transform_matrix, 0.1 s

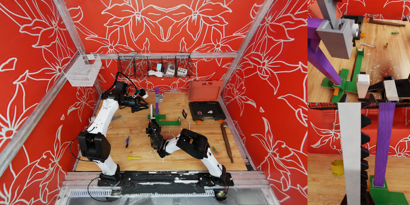R 348 80 125, 99 13 3, 13 -99 -2, 18. L 350 112 282, 16 -85 -50, -99 -16 -4, 27. Camera -138 59 881, 65 1 -76, 0 -100 -1
right matrix: -0.029 0.130 0.991 0.348 -0.023 -0.991 0.129 0.080 0.999 -0.020 0.031 0.125; gripper: 0.018
left matrix: 0.045 -0.986 0.158 0.350 -0.498 -0.160 -0.852 0.112 0.866 -0.040 -0.499 0.282; gripper: 0.027

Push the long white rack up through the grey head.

right matrix: -0.033 0.130 0.991 0.348 -0.031 -0.991 0.129 0.080 0.999 -0.027 0.036 0.128; gripper: 0.000
left matrix: 0.049 -0.990 0.134 0.341 -0.502 -0.141 -0.853 0.120 0.863 -0.026 -0.504 0.289
